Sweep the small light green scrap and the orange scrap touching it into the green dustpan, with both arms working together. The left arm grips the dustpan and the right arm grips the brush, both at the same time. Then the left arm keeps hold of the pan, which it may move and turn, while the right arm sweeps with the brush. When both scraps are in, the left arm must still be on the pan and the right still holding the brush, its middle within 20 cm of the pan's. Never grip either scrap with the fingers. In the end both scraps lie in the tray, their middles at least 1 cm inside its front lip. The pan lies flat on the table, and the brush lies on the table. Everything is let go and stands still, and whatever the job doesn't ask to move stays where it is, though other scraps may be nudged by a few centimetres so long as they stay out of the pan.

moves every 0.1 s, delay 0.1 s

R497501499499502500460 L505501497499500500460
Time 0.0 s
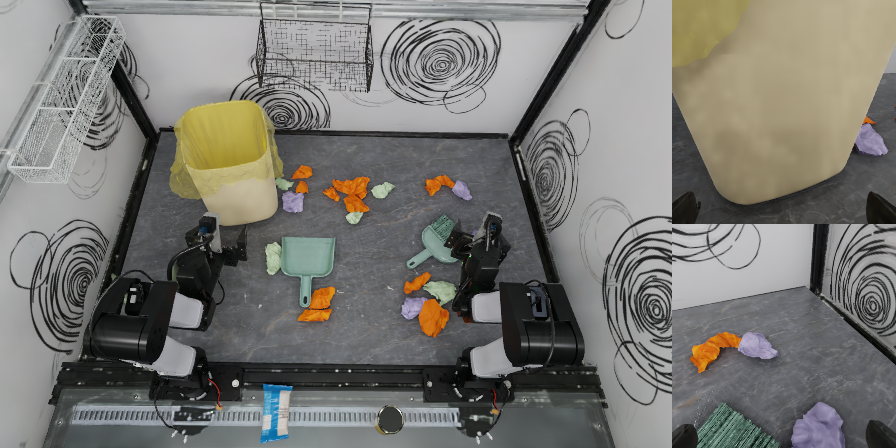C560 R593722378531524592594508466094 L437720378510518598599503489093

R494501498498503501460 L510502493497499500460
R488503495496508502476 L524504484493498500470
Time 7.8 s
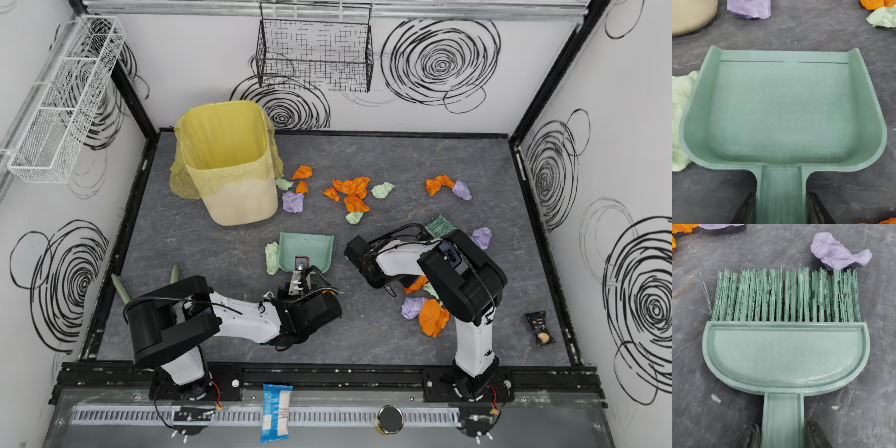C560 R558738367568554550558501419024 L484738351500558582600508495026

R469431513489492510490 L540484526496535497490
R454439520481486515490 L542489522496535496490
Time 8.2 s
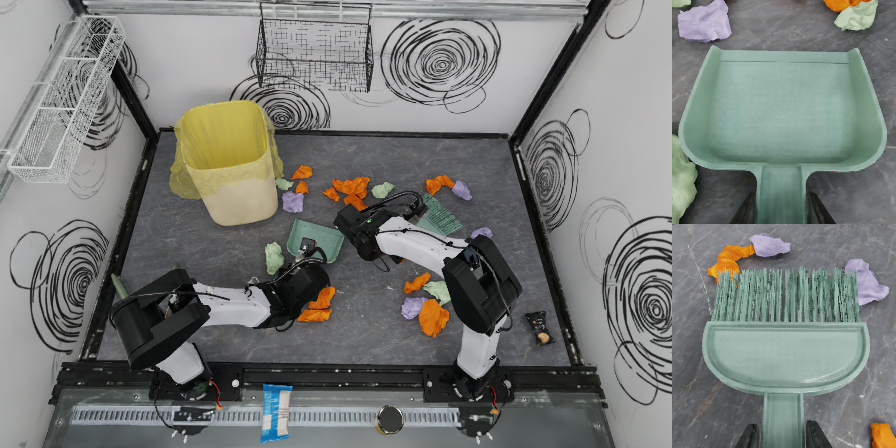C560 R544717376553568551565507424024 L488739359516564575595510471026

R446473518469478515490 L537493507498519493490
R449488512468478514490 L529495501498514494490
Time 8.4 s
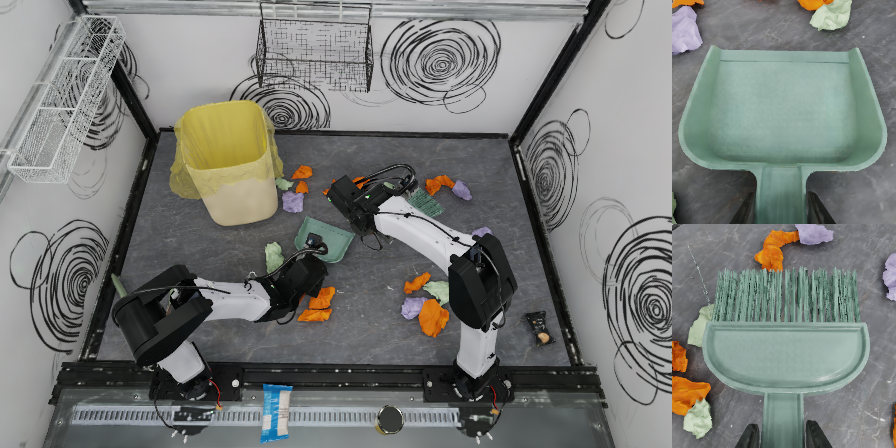C560 R534710382541578548571506430024 L491739361522565572593509463026

R451494508470479514490 L523496499498510494490
R455499504473481513490 L519496498499508495490
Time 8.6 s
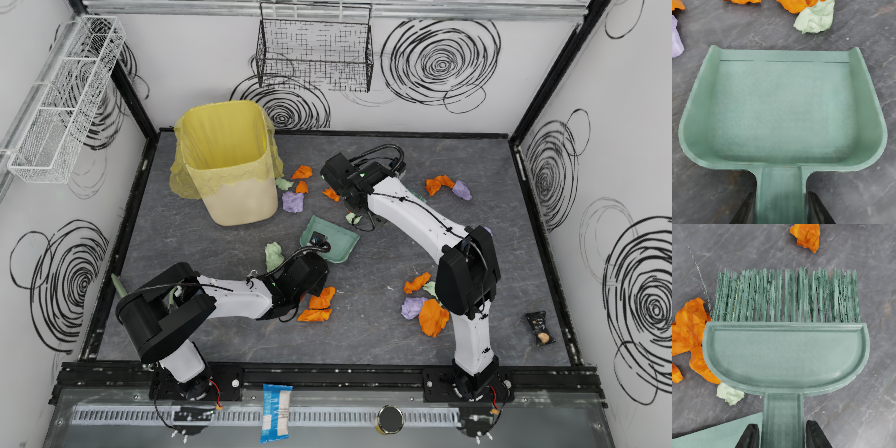C560 R526709387531586540577502437024 L493739361525566571592508461026

R459501500477483512490 L517495498499507495490
R471503495481486509490 L516495498499507495490
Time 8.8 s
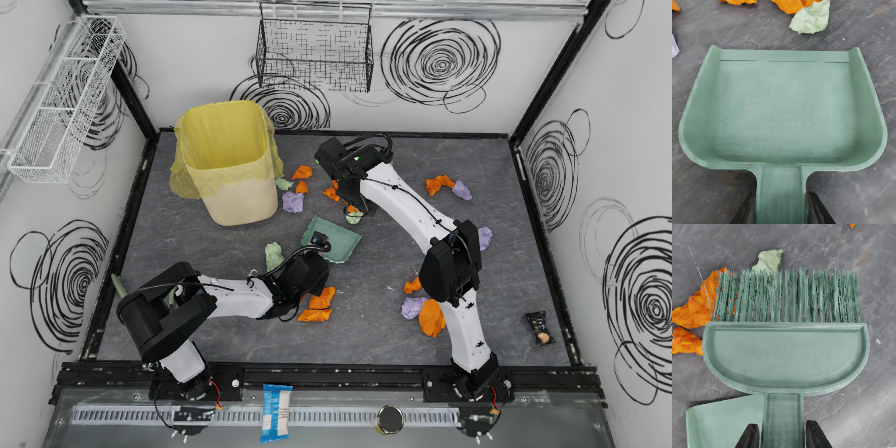C560 R519709390522592533582501443024 L493739361525565571591508460026

R480502492485490507490 L516495498499506495490
R491499490490493504490 L515495498499506495490
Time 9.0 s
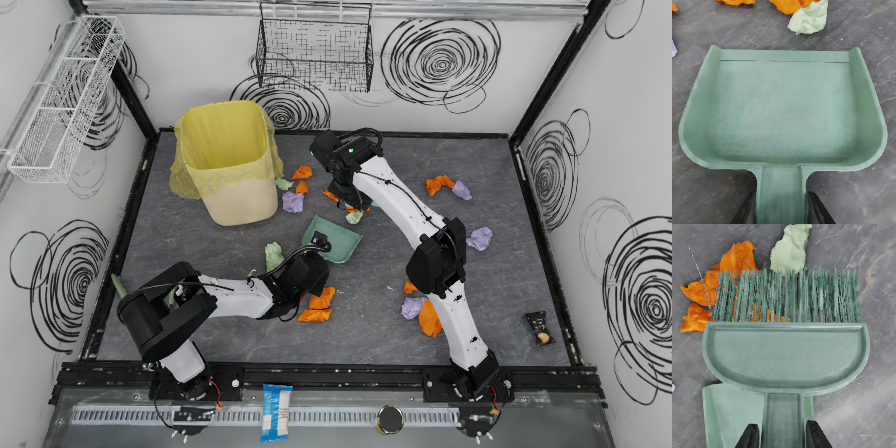C560 R515711390517595527585500447024 L494739361526565571591508459026

R496496491494496503490 L515495498499506495490
R498495493497497502490 L515495498499506495490
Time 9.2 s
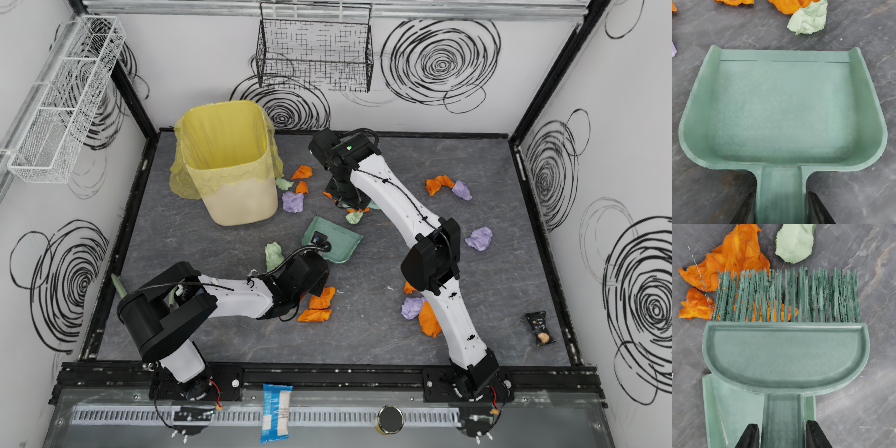C560 R515711389516596524586499448024 L494739361526565571591508459026

R498494496498498502490 L515495498499505495490
R497493497499498503490 L514495498499505495490
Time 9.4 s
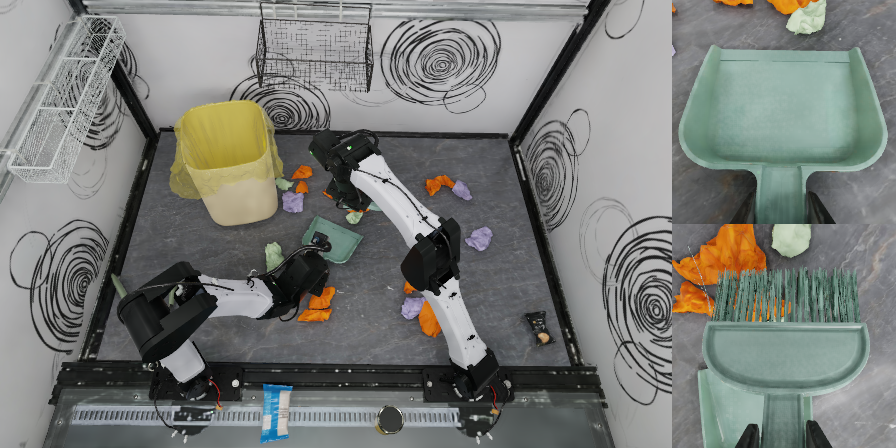C560 R515711388516596523586498449024 L494739361526566571591508459026

R497493498500498503490 L514495498499505495490
R497494499500498503490 L514495498499505495490
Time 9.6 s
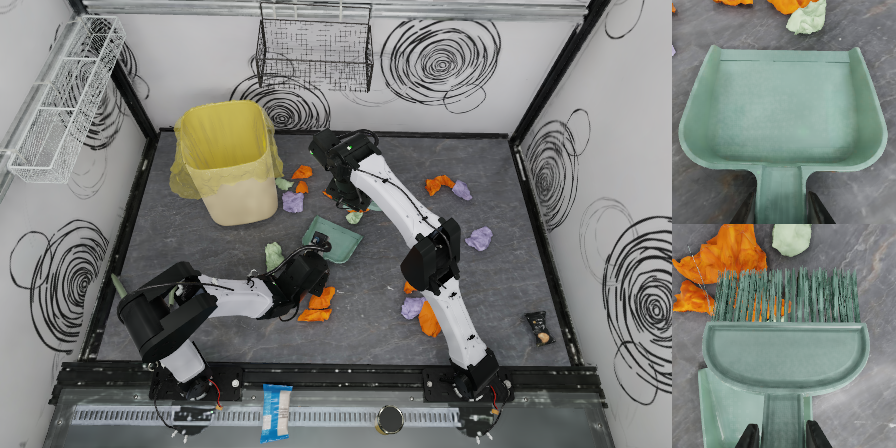C560 R515711388516596523586498449024 L494739361526566571591508459026

R498494498 L514495498499505495490
R498494498 L514495498499505495490
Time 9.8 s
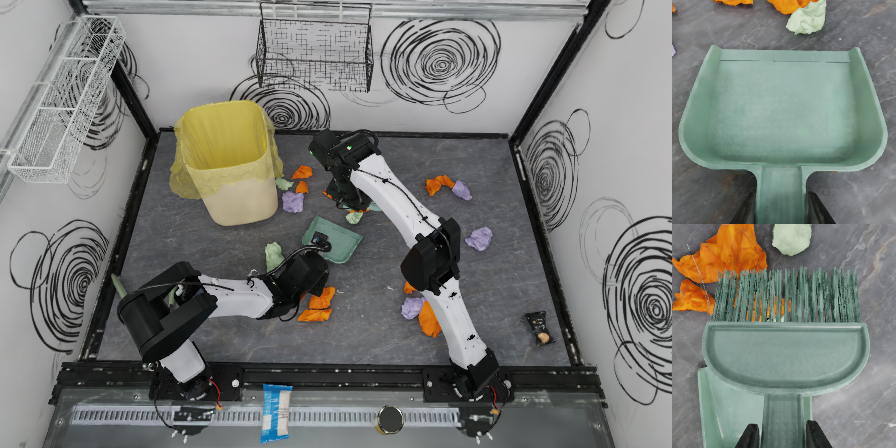C560 R515711388516596523586498449024 L494739361527566571591507459026

R498493498 L513495499499505496490
R497492499 L510495500500503496490
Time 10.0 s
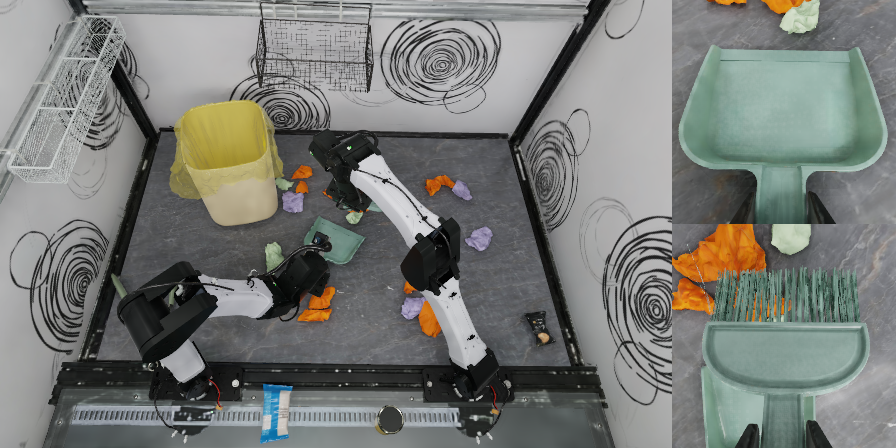C560 R515712388516596522586497449024 L495739360529566569590506456026

R497492499500499503490 L508495501501502497490
R497492499500499503490 L505495501
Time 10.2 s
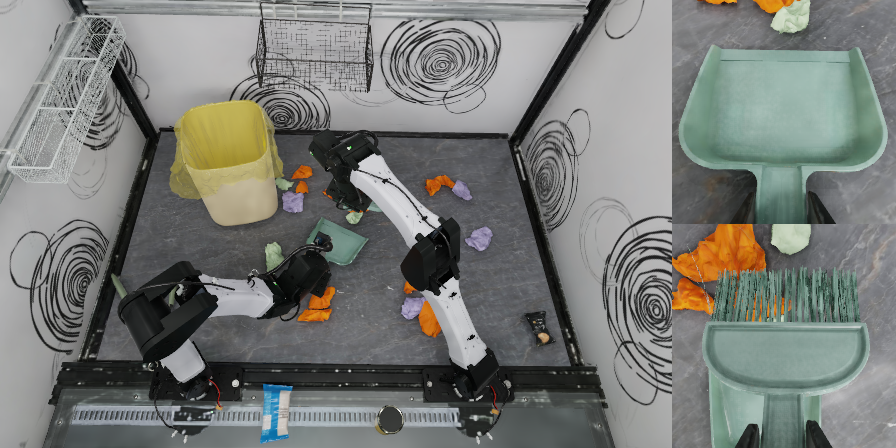C560 R515712388516596522586497449024 L496739360531566568589505455026

R497492499500499503490 L505495502
R497492500501499503490 L504495502
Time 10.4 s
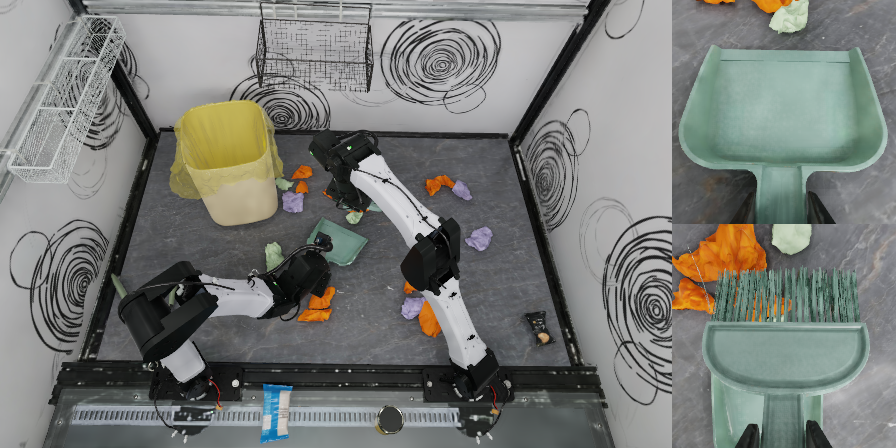C560 R515711388516596523586498449024 L496739360531566568589505455026

R497493500501499503490 L504495502
R497493500501499503490 L504495502
R498493499 L504494502
R498493499 L503495502
R498493499 L503495502
R498493499 L503495502
R498493499 L503495502
R498493499 L503495503
R497493499 L503495503
R498495500500499503490 L503495503
R498496502499499504490 L503496502
R499502505498498506490 L503497502
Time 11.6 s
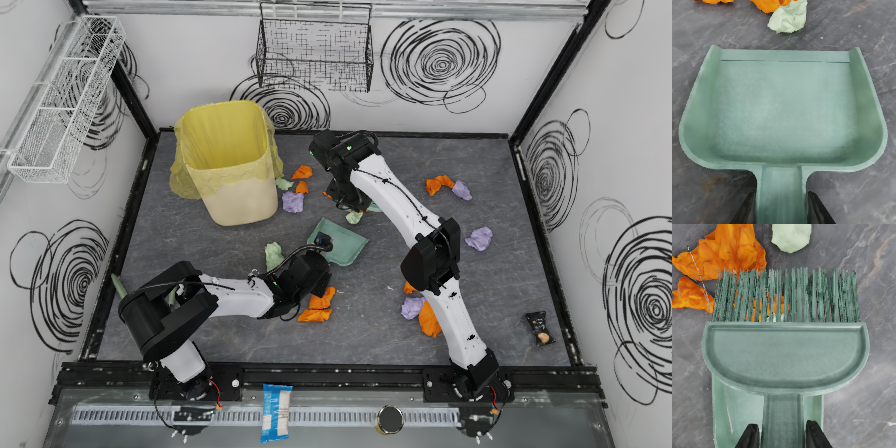C560 R515712388516596522586498449024 L496739360531566568589505455026

R500507508497498508490 L503499502
R500511509495498508490 L503501503501499499490
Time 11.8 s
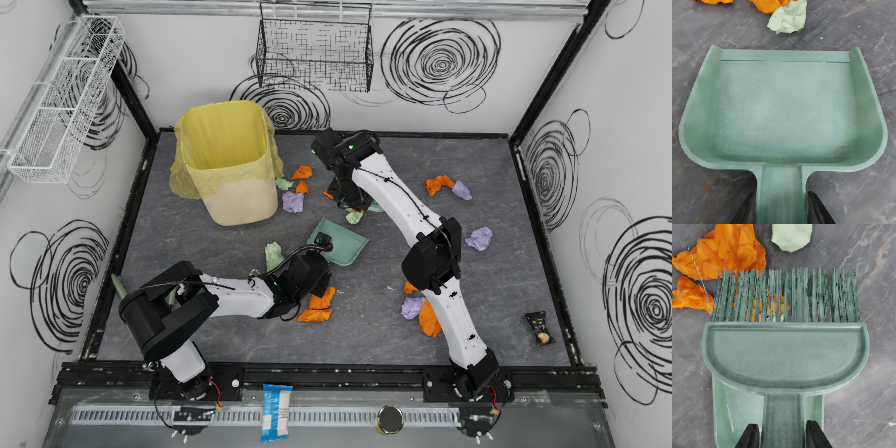C560 R516713389514597520586498449024 L497739360531566568589504455026

R498509508495497509490 L502502502
R495507507495497509490 L502503502
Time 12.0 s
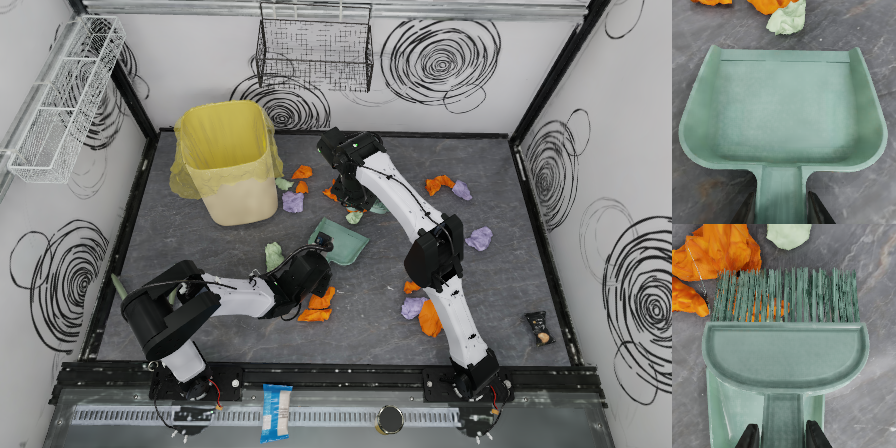C560 R518715390511598517586499449024 L497739361532566568589504455026

R494509505494497508490 L501504501
R493508495495497506490 L500504500500498500490
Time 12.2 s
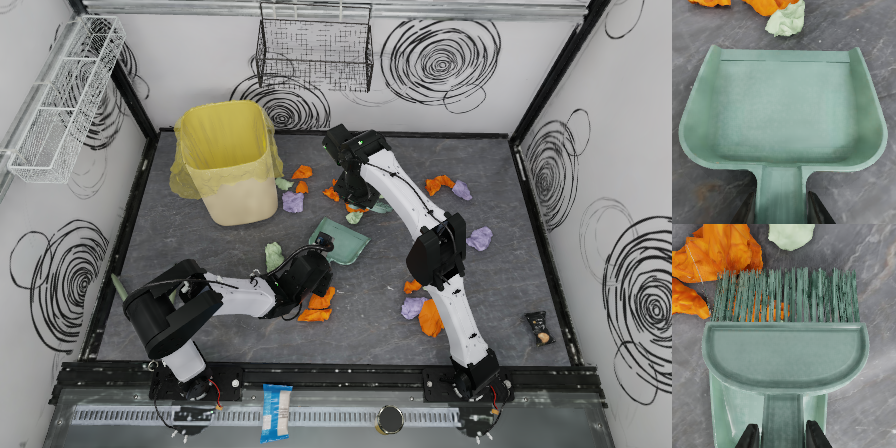C560 R518717391508599514586500449024 L498740361532565569589504455026

R492504487496498505490 L499504499
R493499478497498505490 L498504499
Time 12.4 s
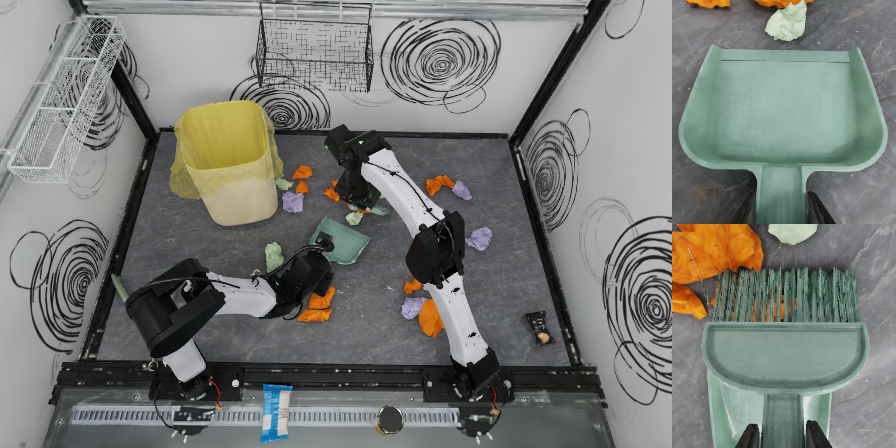C560 R518719391508599512586499449024 L498740361532565569589504455026

R493493475498499506490 L498504499
R492492471497499505490 L498503498
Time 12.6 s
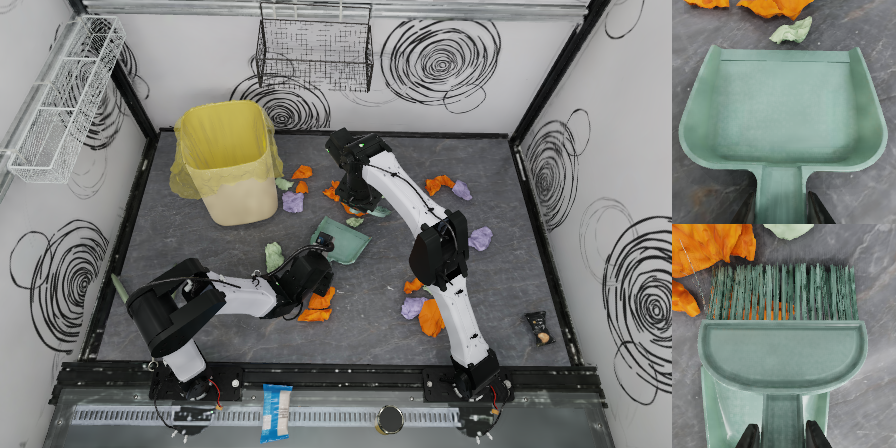C560 R519719389507599512587500450023 L498740361533565569589503455026

R490490471497499505490 L498503498
R491480482500500504490 L497503498
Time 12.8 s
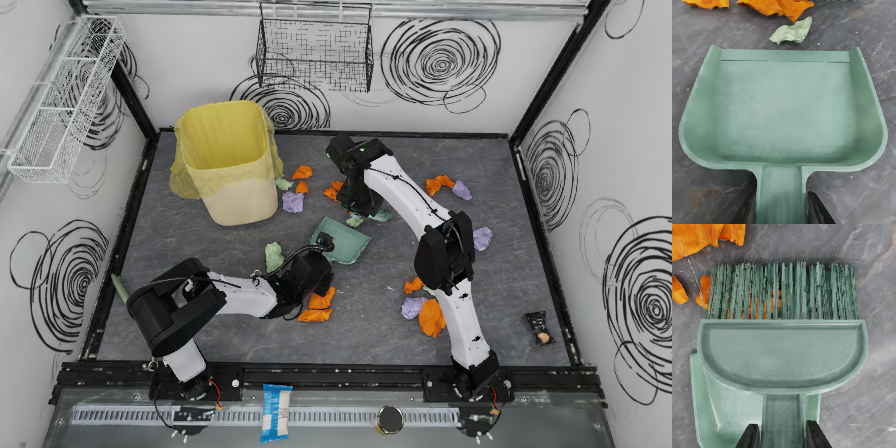C560 R519720385507599511587499451023 L498740361533565569589503455026

R493471493502500504490 L497503498
R492474509505501502490 L497503498
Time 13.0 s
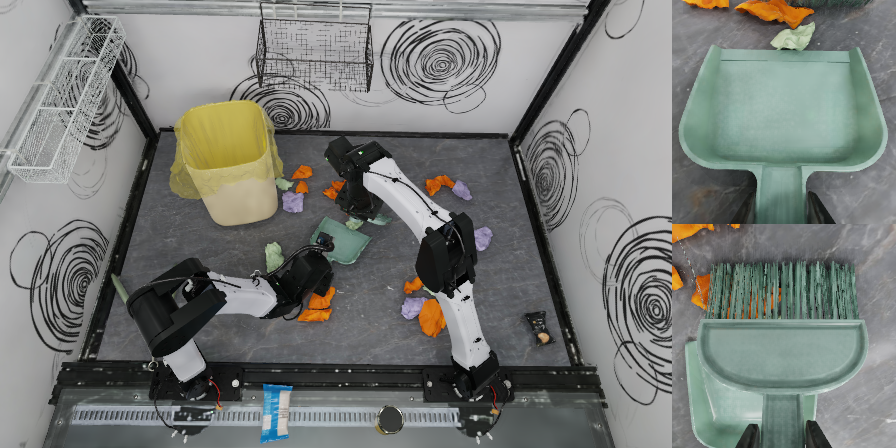C560 R518718383507599510587499451023 L498740361533565569589503455026

R490480523508501501490 L497503498
R493501522504501500490 L497503498
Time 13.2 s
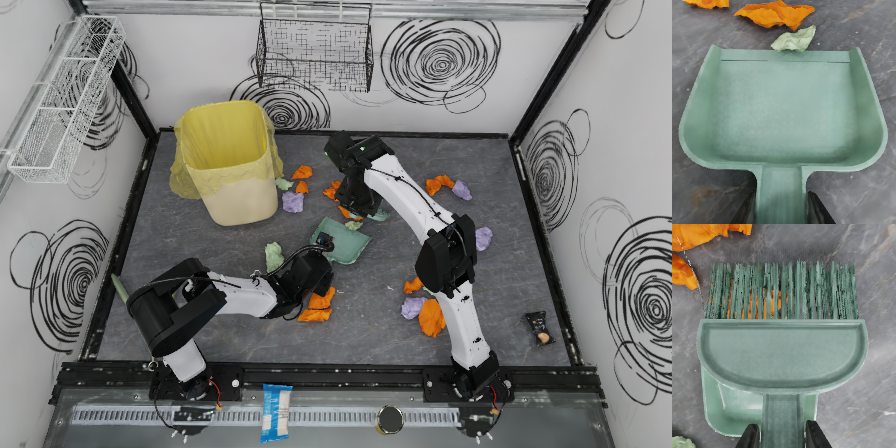C560 R516712387504599516587505451023 L498740361533565569589503455026

R499519516499501498490 L497503498
R502522507495500499490 L497503499
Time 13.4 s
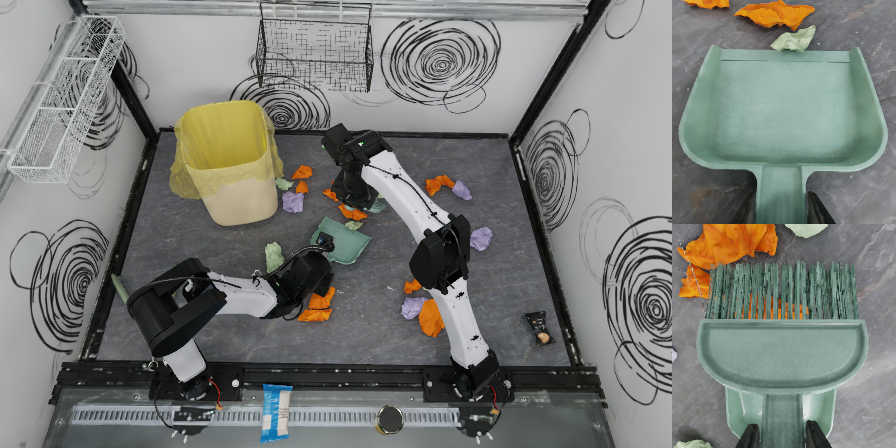C560 R515716389505599515587503451023 L498740361532564569589503455026

R501515505495500502490 L497503499
R496503497494500505490 L497503499
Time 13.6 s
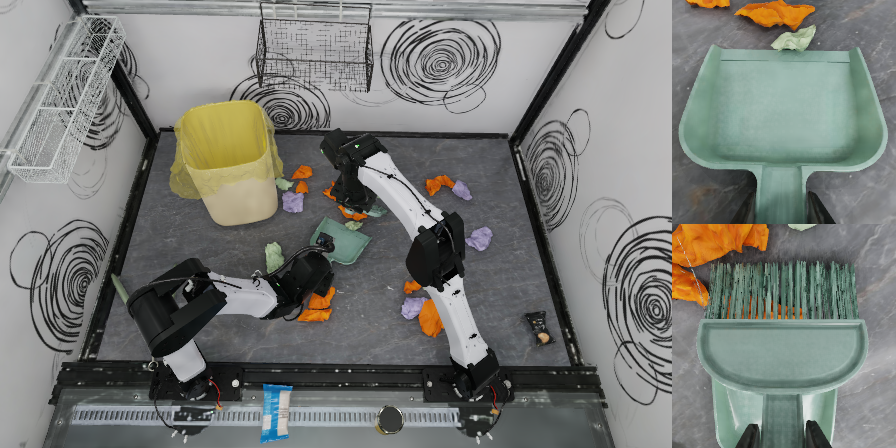C560 R516720390507599512587500450023 L498740361532564569589503455026

R489496488493499507490 L497503499
R484495480491498507490 L497503499
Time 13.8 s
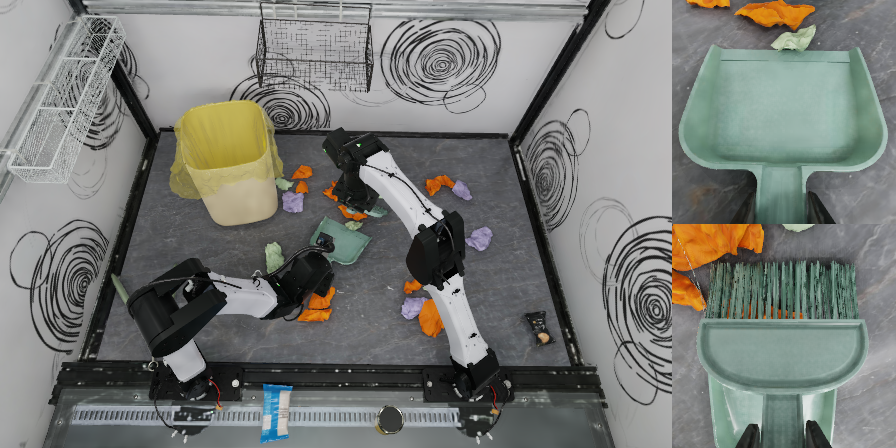C560 R516719390505599511586501450023 L498740361532564569590503456026

R481495474490499507490 L497503499
R479496471491499506490 L497503499
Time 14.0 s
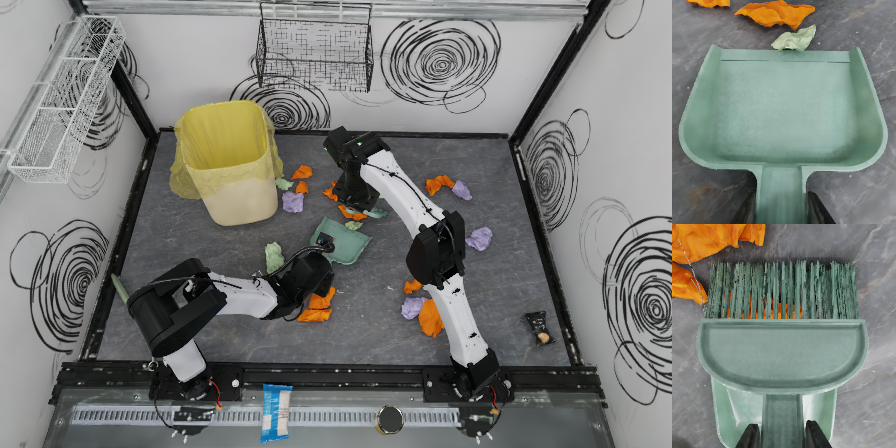C560 R515718388503600508587502450023 L498740361532564569590503456026

R476497468492499505490 L497503500
R474496466493500505490 L497503500
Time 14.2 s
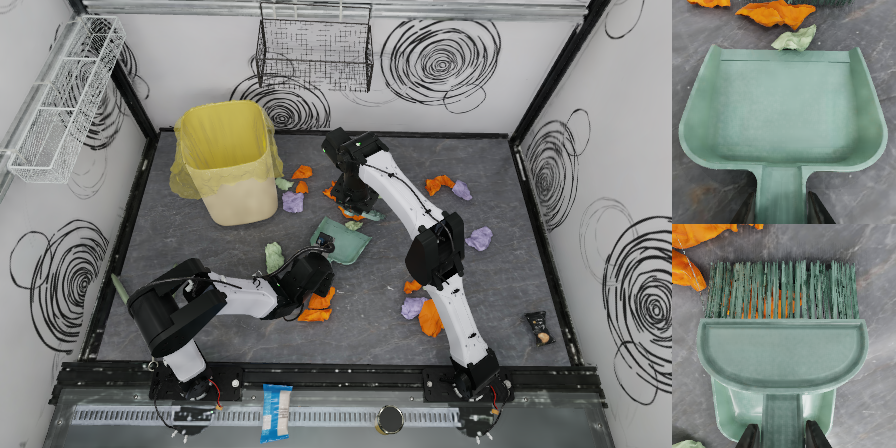C560 R514718386503600507587501451023 L498740361532564570590503456026

R474494464492500506490 L498502500
R475491463493501507490 L498503500
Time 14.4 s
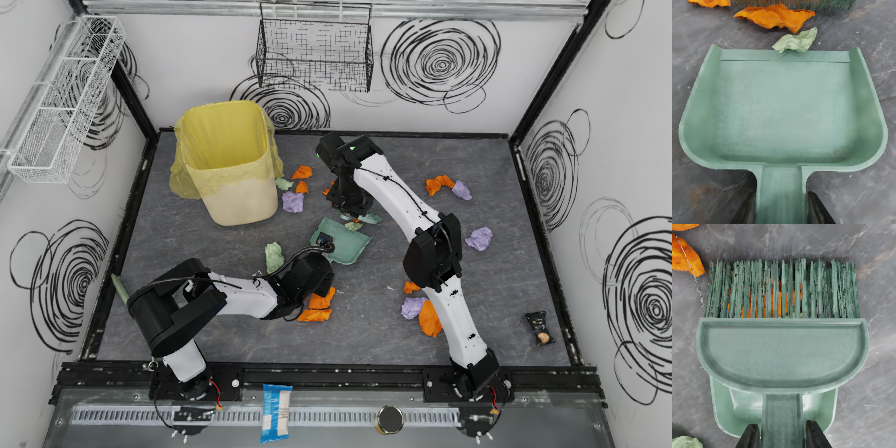C560 R511719383505600506588499452023 L498740361532564570590503456026

R477488464493501507490 L498503500
R480486466494502507490 L498503500
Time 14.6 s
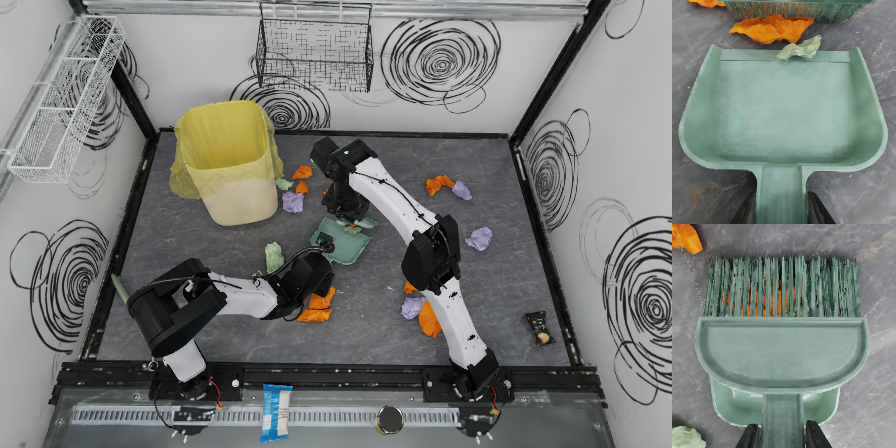C560 R509719379504600505588499452023 L498740361532564570590503456026

R481485469495501507490 L498502500
R482485469495500507490 L498502500
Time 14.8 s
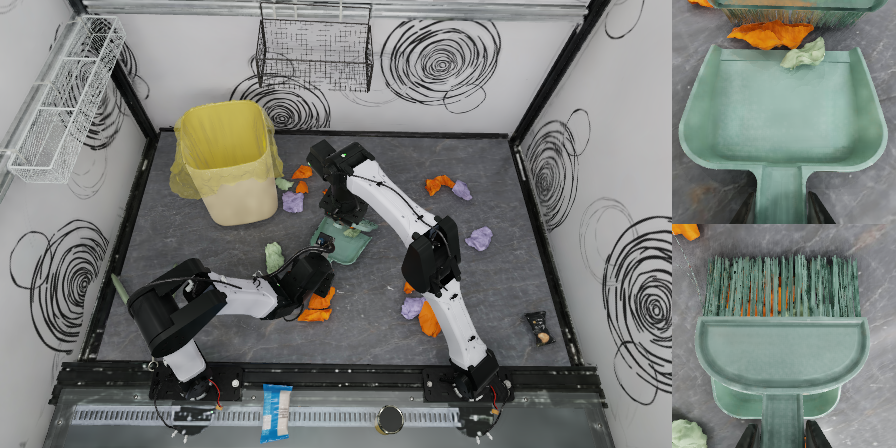C560 R508719379504600505587499450023 L498740361532564570590503456026

R482484469495499507490 L498502500
R485485475496499506490 L498502500
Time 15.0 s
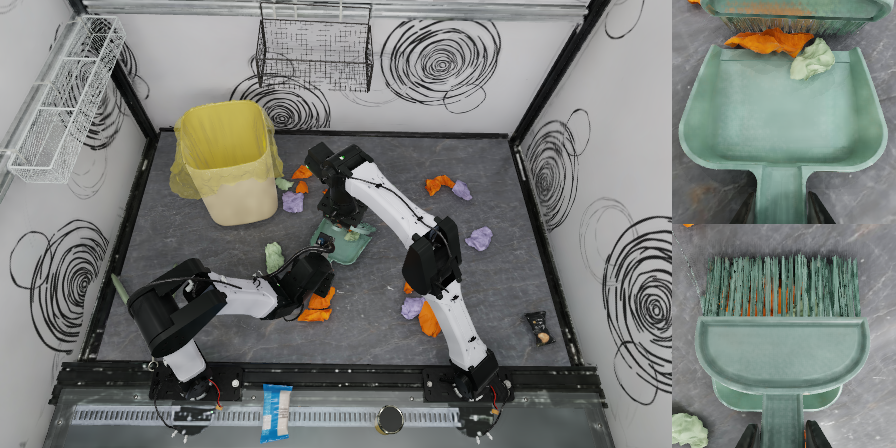C560 R506719375503600503587499451023 L498740361532564570590503456026

R491485484497501506490 L497503500
R495486489498502505490 L498502500
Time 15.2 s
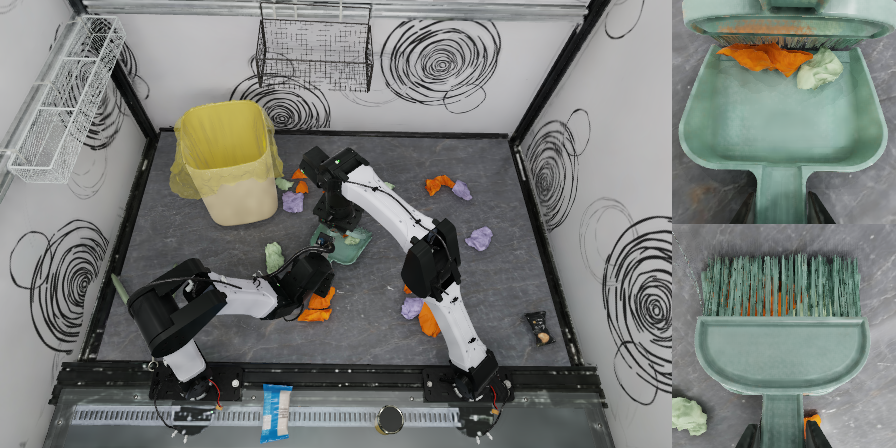C560 R505718373502600502588499452023 L498740361532564570590503456026

R496486489498501505490 L498502499
R496486490498501505490 L498502499
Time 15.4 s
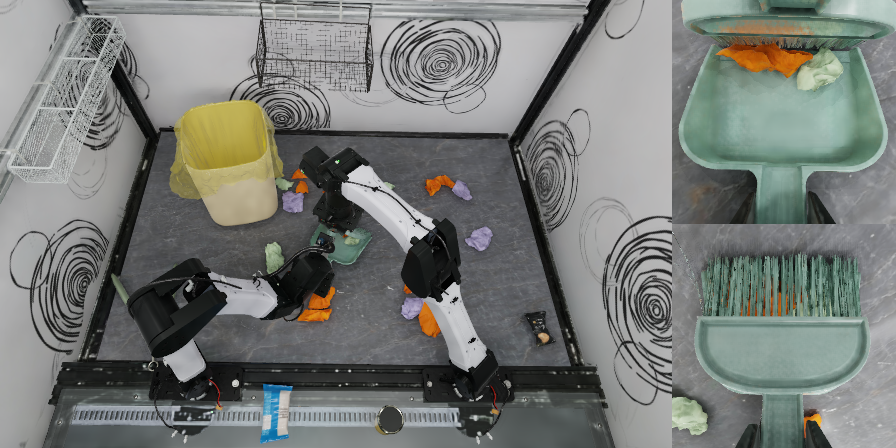C560 R505718373502600502587499452023 L498740361532564570590503456026

R496486490498501504490 L498502499
R496486490498501504490 L498502499
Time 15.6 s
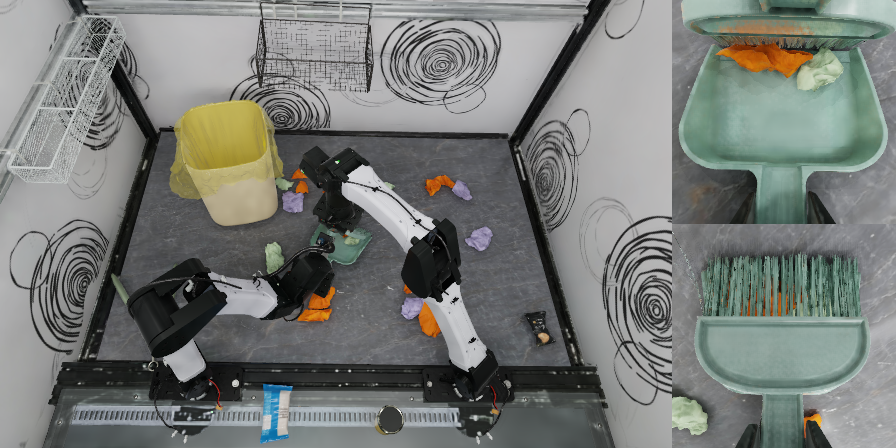C560 R505718373502600502587500451023 L498740361532564570590503456026

R496486490498501504490 L498502499
R496486490498501504490 L498502499
R496486490498501504490 L498502499
R496486490498501504490 L499502499
R496486490498501504490 L499502499
R496487490498501504490 L499502499
R497490492498501503490 L498502499
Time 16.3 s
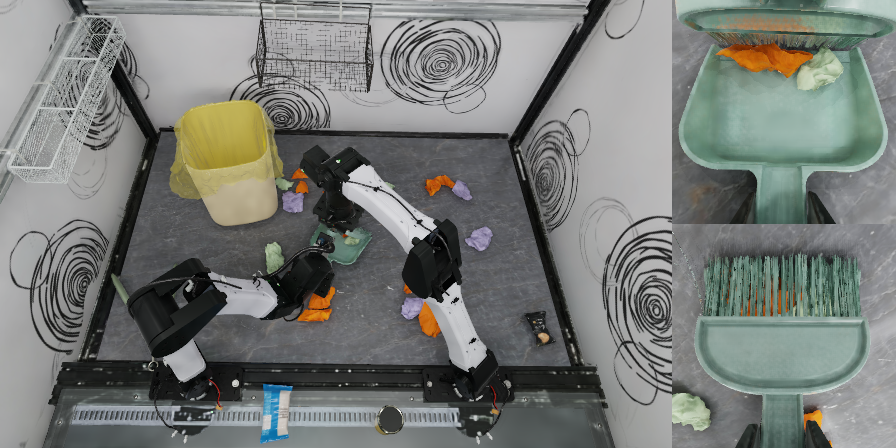C560 R504716373499600502587501451023 L498740361532565570590503456026

R498496494 L498502499
R498500497 L499502499
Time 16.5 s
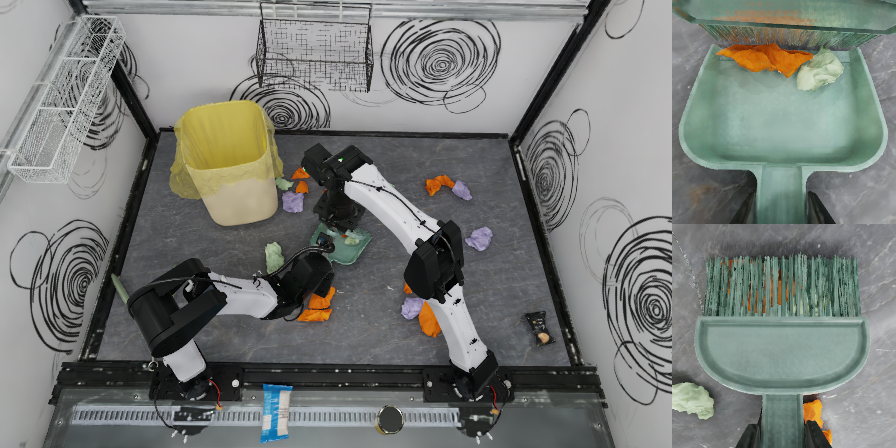C560 R504714371498600500586502450023 L498740361532565570590503456026

R497502500 L499502499
R498502500 L499502499
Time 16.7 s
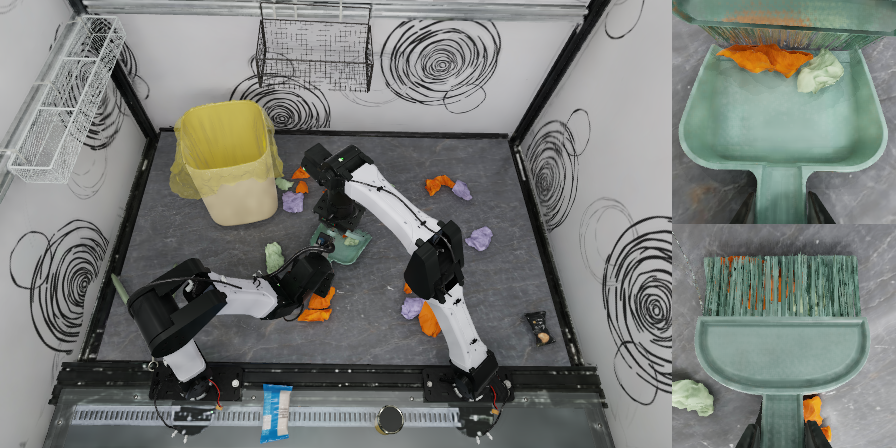C560 R504714371498600500586501450023 L498740361532565569590503456026

R498502500 L499502499
R497502500 L499502499
R497502500 L499502499
R497502500 L499502499
R497502500 L499502499
R497503501 L499502499
R498503501 L498502499
R499500502504499499490 L498502499
R500498503507499497490 L498502499
R507493507515497493490 L499503499501500500490
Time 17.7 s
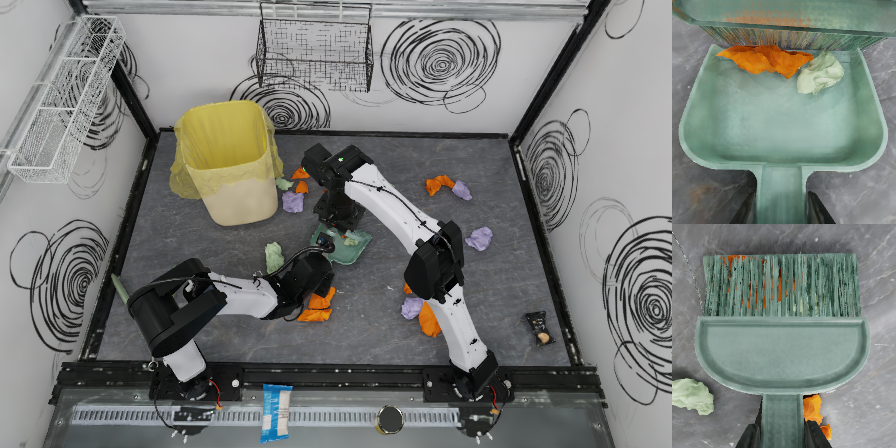C560 R504714370498600500586502450023 L498740361532565569590503456026

R513490513524496490490 L498504499502500499490
R526492517529490490490 L498505498
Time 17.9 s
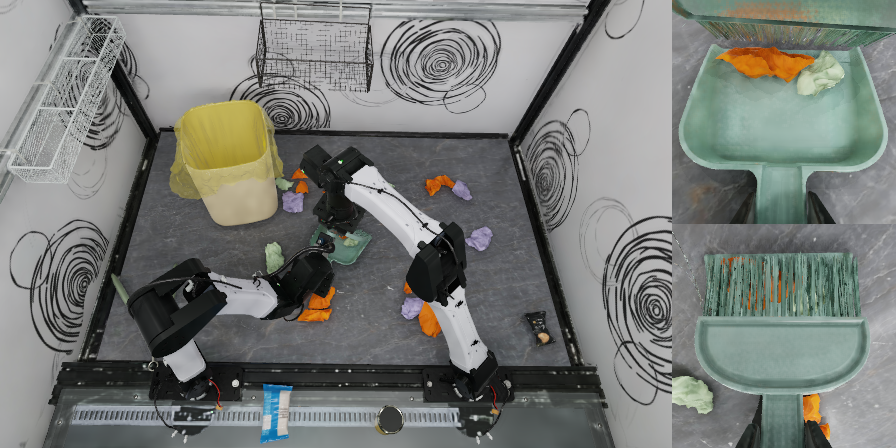C560 R506712369501600506587502451023 L498740361531564570590504456026

R534494522532484491490 L498505498503500498490
R543500530533476495490 L498505498504500498490
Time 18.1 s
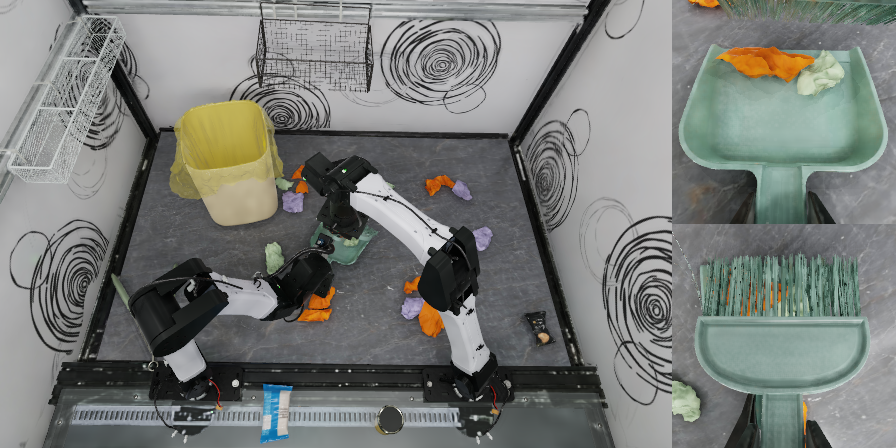C560 R511712366505599514590502456023 L498741361532563570590503456026

R546503539534470498490 L498505499504500498490
R549506545534466500490 L498504498504500498490
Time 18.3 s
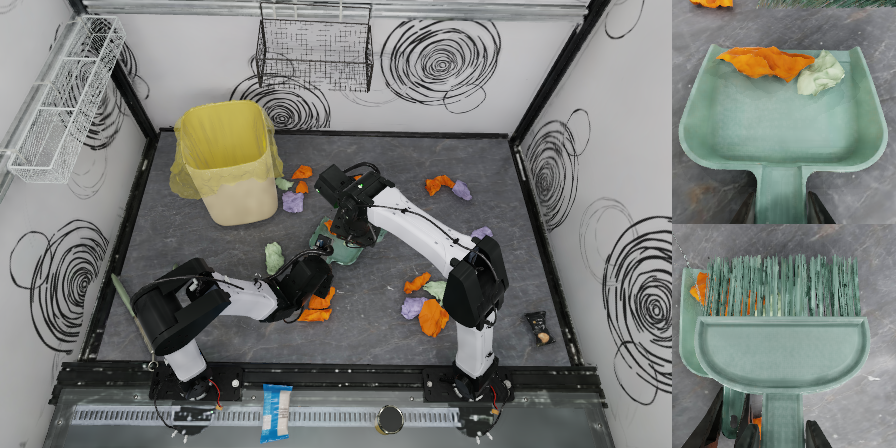C560 R520714364503597524595505469023 L498741361532562572590503457026

R548506548534463501490 L498504498504500499490
R544508547534460501490 L498503498503500499490
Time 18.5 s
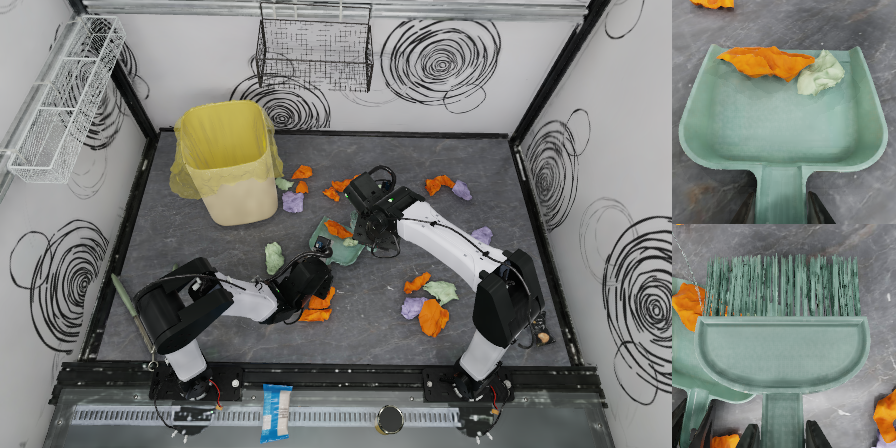C560 R531717367497594534598509483023 L498742361532561573590503457026

R540509544534458502490 L499502498
R539510542534456502490 L499502499
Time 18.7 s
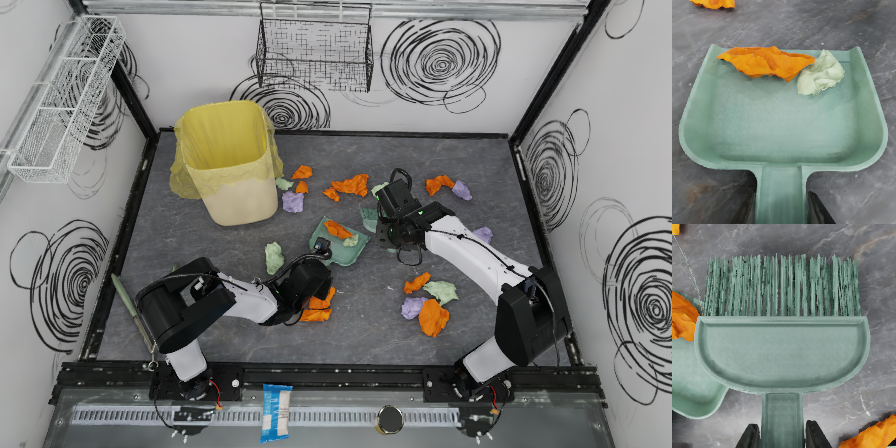C560 R541721369489590541599512500023 L498742361532560573590503457026

R539511540535455502490 L498501499
R536511538535455501490 L498501499
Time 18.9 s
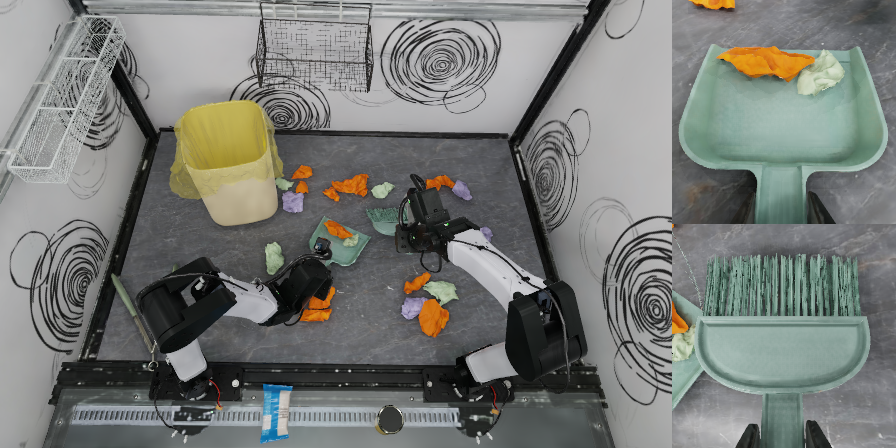C560 R551726371479586547598514516023 L498742361532560573590503457026

R534511535536455501490 L498501498
R520515531534462501490 L498501498
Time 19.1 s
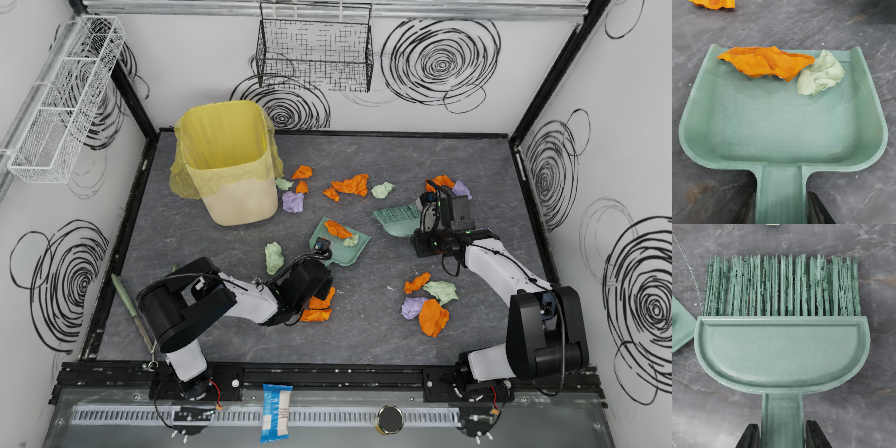C560 R559729374469580551593515534023 L498742361532560573590503457026

R510525526530470500490 L498501498
R499529519524478500490 L498501498
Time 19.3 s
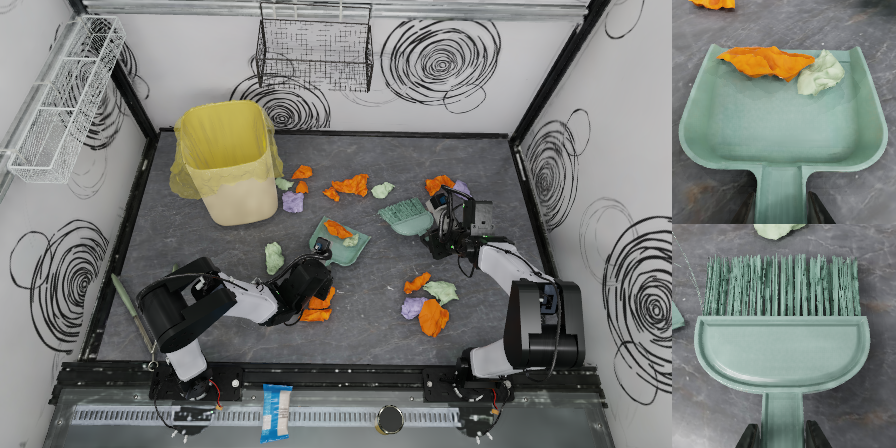C560 R563735376460574554587513547023 L498742361532560573590503457026

R495526518521485500490 L498501498
R497518517517491499490
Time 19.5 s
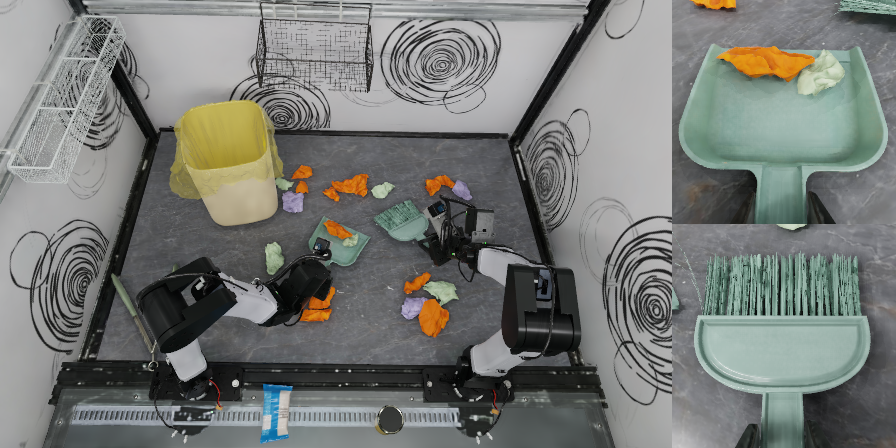C560 R562739377454570555583511555023 L497742361532560574591503458026

R500516513513495498490
R502513509509497498490
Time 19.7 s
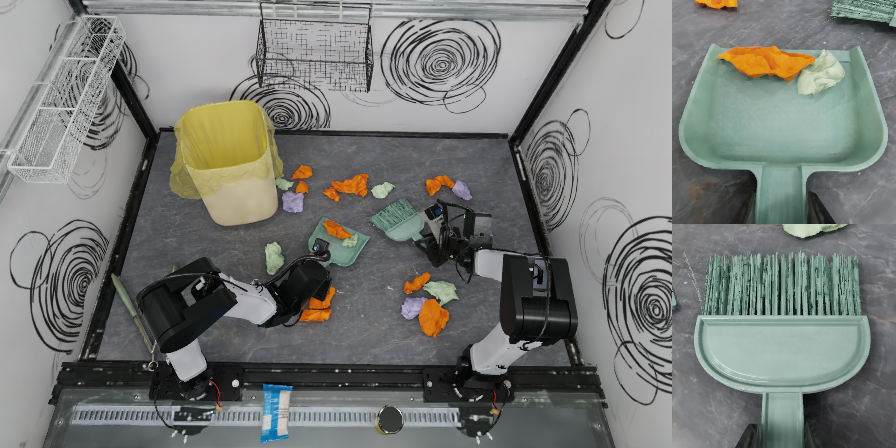C560 R561741378452566557581509558023 L497742361532559574591503458026

R503512507507498498490
R504510506505499498490
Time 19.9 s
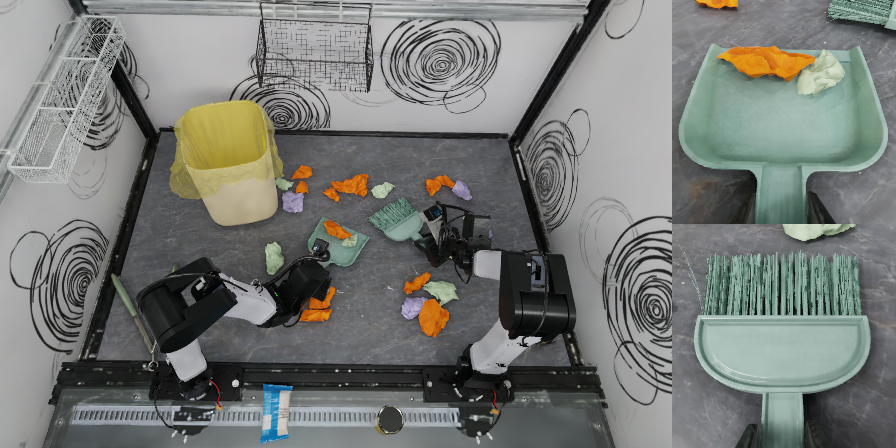C560 R561742379451565558580508559023 L497742361532559574591503458026

R504509504505499497490
R504508504504500497490
